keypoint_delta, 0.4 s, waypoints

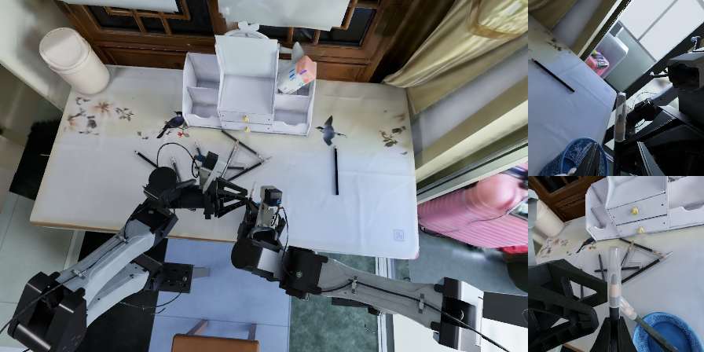R -31 688 141, -33 49 81, 90 41 12, 7. L -49 676 161, 100 8 2, 7 -69 -72, 33. Camera 885, 0 95 30, 100 0 0

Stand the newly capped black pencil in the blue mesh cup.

R503493501492501493480495495 L462488518501521502491527506
